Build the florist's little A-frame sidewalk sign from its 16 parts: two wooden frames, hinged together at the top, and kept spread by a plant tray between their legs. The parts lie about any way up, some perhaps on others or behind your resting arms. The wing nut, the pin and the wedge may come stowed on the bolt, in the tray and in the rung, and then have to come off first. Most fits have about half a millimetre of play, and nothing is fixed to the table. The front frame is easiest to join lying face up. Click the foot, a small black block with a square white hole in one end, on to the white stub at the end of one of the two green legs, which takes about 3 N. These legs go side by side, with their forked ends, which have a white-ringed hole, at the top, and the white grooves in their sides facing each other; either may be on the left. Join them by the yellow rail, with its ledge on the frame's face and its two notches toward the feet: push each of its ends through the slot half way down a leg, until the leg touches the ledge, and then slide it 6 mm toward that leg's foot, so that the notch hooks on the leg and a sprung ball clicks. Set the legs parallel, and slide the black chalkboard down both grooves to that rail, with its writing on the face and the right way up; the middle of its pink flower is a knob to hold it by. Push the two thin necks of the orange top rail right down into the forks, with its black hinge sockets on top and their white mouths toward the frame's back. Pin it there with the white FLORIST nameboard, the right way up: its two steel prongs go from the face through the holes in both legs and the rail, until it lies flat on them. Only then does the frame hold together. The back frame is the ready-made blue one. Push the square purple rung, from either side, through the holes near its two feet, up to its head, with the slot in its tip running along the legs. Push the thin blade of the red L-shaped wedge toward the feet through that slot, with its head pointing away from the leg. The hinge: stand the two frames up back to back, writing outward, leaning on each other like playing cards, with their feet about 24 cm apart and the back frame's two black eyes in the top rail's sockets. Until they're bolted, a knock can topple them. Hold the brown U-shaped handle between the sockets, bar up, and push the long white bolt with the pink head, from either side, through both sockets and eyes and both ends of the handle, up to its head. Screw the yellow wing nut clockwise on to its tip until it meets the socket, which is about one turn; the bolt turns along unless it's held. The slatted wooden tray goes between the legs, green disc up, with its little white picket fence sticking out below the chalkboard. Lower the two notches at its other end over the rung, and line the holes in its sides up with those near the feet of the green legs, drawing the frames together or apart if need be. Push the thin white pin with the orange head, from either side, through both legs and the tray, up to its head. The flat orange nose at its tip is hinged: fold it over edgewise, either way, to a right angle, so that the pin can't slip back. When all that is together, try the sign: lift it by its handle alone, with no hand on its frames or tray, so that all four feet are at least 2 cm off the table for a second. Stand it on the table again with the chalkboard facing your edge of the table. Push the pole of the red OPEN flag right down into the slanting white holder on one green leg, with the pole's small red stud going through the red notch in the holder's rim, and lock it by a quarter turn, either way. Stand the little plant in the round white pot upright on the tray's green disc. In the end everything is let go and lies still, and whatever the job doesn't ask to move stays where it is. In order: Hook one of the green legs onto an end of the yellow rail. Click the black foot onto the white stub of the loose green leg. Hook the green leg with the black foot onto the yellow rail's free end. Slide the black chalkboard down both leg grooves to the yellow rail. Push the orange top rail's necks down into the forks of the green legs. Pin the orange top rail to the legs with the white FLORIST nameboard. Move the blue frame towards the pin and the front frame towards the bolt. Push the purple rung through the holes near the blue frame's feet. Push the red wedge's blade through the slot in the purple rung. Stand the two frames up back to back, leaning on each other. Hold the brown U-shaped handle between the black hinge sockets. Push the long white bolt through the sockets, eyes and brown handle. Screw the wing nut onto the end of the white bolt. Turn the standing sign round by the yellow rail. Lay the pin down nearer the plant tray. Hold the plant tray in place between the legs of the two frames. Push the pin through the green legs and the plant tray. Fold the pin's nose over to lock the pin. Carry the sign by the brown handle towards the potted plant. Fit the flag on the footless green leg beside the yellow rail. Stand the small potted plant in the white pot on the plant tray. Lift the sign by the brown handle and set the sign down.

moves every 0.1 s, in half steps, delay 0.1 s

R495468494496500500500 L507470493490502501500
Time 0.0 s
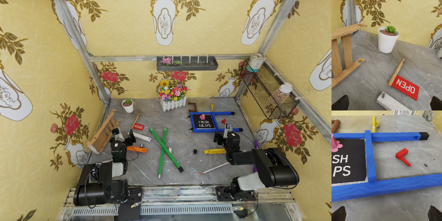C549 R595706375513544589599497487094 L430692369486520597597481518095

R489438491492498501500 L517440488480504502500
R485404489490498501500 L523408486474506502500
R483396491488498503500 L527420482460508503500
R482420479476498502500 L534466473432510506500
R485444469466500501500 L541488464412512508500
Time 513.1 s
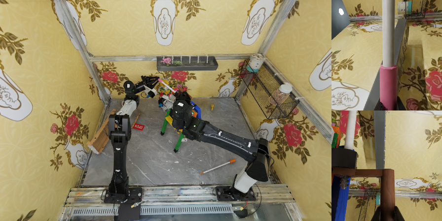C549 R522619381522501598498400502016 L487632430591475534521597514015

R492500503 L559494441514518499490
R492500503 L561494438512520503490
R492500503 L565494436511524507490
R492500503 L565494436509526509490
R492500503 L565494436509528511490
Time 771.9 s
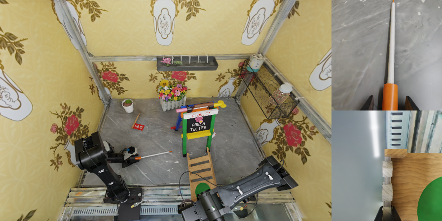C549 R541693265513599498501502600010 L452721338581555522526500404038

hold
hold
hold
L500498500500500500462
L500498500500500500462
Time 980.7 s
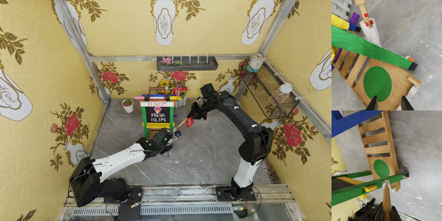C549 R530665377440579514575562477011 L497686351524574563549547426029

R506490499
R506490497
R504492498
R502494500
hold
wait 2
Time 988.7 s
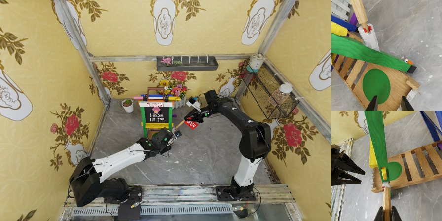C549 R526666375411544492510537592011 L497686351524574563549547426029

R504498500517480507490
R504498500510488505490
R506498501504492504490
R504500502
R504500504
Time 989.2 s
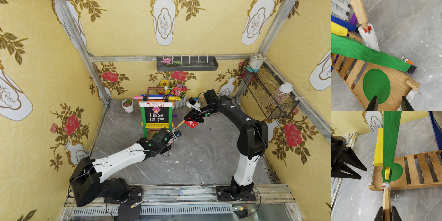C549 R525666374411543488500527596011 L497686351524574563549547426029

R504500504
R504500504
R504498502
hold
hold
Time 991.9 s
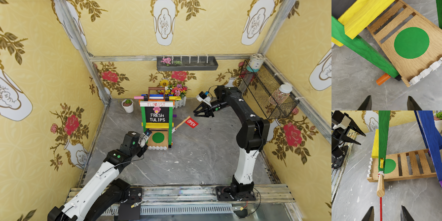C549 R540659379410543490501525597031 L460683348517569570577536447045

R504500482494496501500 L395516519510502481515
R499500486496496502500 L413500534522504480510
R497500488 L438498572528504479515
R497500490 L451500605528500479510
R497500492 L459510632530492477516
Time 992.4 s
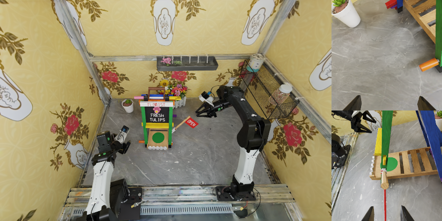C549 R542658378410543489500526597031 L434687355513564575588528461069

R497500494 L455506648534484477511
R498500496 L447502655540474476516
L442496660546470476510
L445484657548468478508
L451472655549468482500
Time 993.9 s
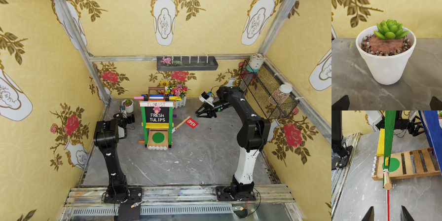C549 R542658377410542487499527596031 L421708422496531595600502504093

L494484503510496499500
L496486502508498499500
L496490502
hold
hold
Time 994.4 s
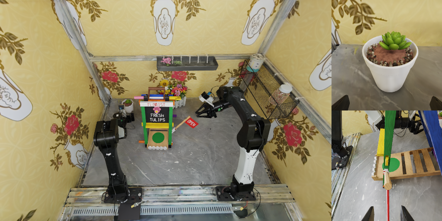C549 R542658377410542487499527596031 L420705423494526596600501506093

L500506498
L500506498
L500508498
L500508498
L502508498
L502506498
L500506498
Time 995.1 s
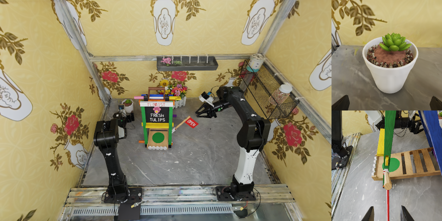C549 R542658377410542487499527596031 L420705423494525597600501506093

L500504498
L502504498
L502504498
L500504498
L500508518
L499514536
L497518558
L498516566
L502508550
L504508542
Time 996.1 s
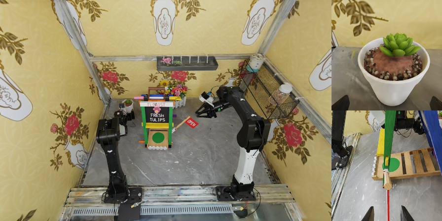C549 R542658377410542487499527596031 L419708431494525597600501506093

L503508538
L501506532
L502508528
L502506526
L502504528
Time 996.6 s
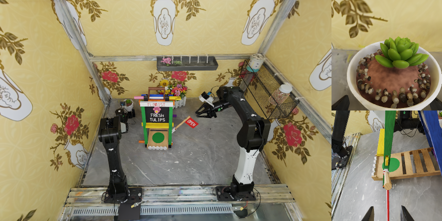C549 R542658377410542487499527596031 L418710437494525597600502506093

L502502526
L502504522
L504504522
L504504522
L504502522
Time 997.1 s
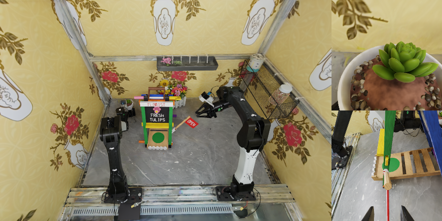C549 R542658377410542487499527596031 L418711441494525597600502506093

L503500516
L503498512
L503498508498500498495
L503498508498500498495
L503496508498500498490
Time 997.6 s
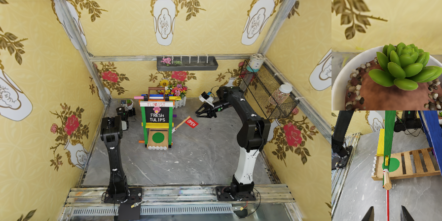C549 R542658377410542487499527596031 L418712442494526596600501506091

L503496508500500498490
L503496506500500498490
L500496504500498500490
L500496502500498500495
L500496502500500500495
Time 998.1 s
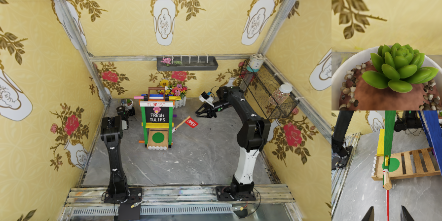C549 R542658377410542487499527596031 L419712443494527596600501506081

L500498500502500500495
L500498500502500500505
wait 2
L500486496
L501474492
L502460474
L504448457
L504436433
L503424423
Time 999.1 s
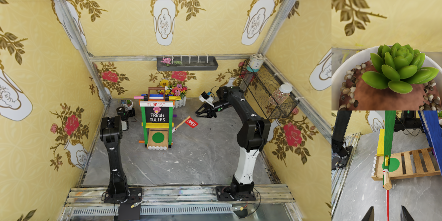C549 R542658377410542487499527596031 L419712439494530595600500506081

L501422446508502501500
L501414448512502503500
L499404444516502503500
L502400428516502503500
L500390426520500504500
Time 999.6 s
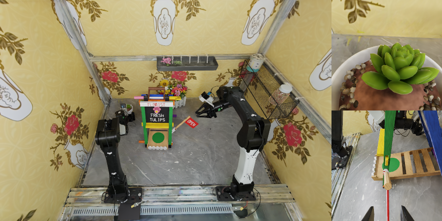C549 R542658377410542487499527596031 L422710425495536593600499506081

L496384426523500506500
L496390426523500506500
L494394426523500506500
L495398424521502506500
L497404424521502506500
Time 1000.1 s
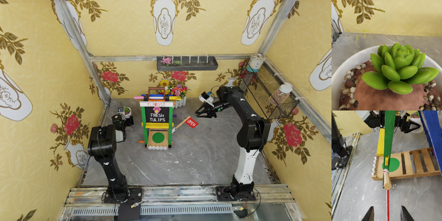C549 R542658377410542487499527596031 L423700409494535593600499507081

L499408422519502506500
L501416420516502505500
L501426418512502505500
L505432415510504505500
L511438415508504505500
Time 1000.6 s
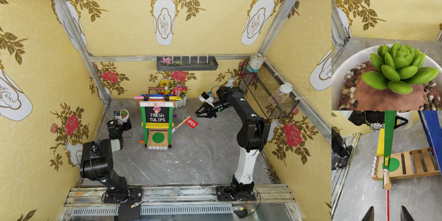C549 R542658377410542487499527596031 L423689393494531595600498507081

L510454435508504505500
L518462434506504505500
L524468430505504506500
L526472427504502504500
L528462425506502505500
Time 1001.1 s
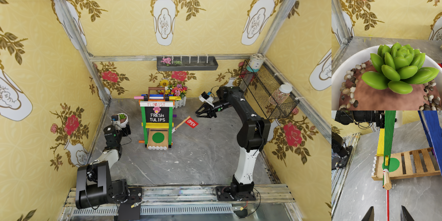C549 R542658377410542487499527596031 L426683379494530595600498506081

L534466425506502505500
L530478429
L532482427
L532488425
L526494431
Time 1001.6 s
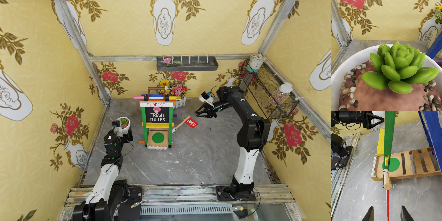C549 R542658377410542487499527596031 L434676366497527596600500503081

L532498435498498500500
L541506438
L532510451
L533516459496492498500
L529512465498488498500
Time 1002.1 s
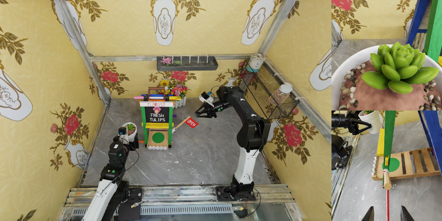C549 R542658377410542487499527596031 L445673355503526596600500497081

L547510464500488500500
L553504463504488498500
L522496474506480497500
L514496481508476495500
L519492482510476495500
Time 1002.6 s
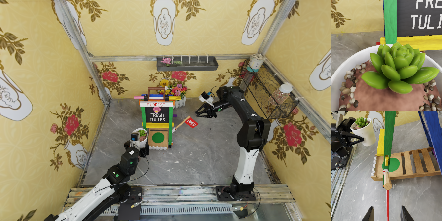C549 R542658377410542487499527596031 L461677347509531595600502490081

L540492480511482493500
L549492486511484491500
L544484494515482485500
L542474500518482480500
L524464504518484478500
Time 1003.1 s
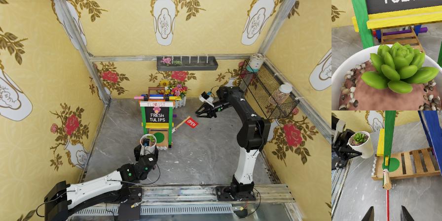C549 R542658377410542487499527596031 L473686342504535593599510492081

L521462506518486476500
L519466510516486479500
L513470509515488483500
L513478509513490487500
L511476511513492485500
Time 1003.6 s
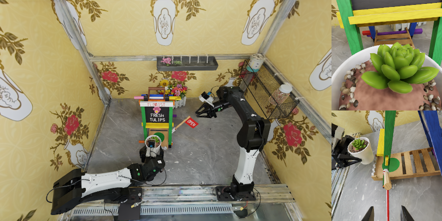C549 R542658377410542487499527596031 L478688342503533594600507494081

L511480513513492489500
L509480511511492489500
L507480509511492489500
L507480507511494489500
L507480509511494491500
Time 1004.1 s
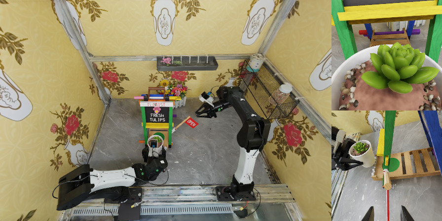C549 R542658377410542487499527596031 L482690344503532595600505495081

L507482509511494491500
L503482508511494493500
L499478506511494493500
L494476505509494493500
L490476503510492495500
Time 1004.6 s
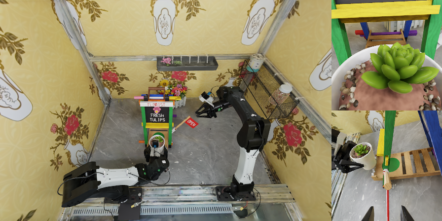C549 R542658377410542487499527596031 L484691344504531595600503495081

L488478503508492497500
L488478503508492497500
L490480503508494497500
L494484503506496497500
L496488500
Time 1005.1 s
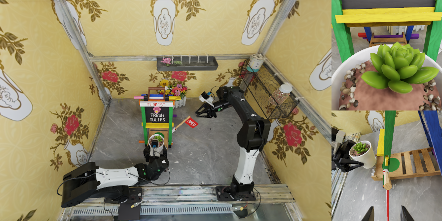C549 R542658377410542487499527596031 L483689345502529596600502497081

L498494500
hold
hold
hold
hold
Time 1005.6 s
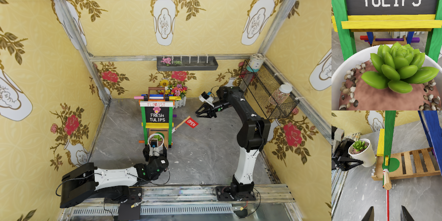C549 R542658377410542487499527596031 L483687345501527596600501498081

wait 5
L503508508
L503512516
L506518524498502498500
L502522528
L503524530
